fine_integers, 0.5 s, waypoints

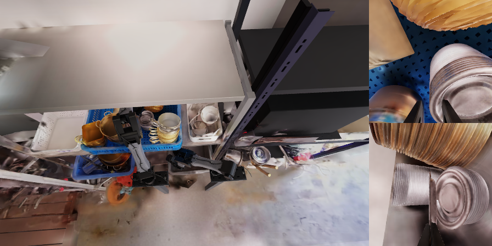R 316 58 -360, 93 -14 -34, -36 -26 -90, 2. L 388 305 113, -1 0 -100, -34 -94 1, 26. Camera -148 40 1003, 46 -3 -89, -6 -100 0
31560,5785,-35970,-16503,14026,-12968,193,38785,30464,11333,30898,-5371,-118,2565

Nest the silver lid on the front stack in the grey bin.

31869,4536,-36040,-16464,14249,-13660,42,38793,30465,11340,30899,-5371,-114,2526
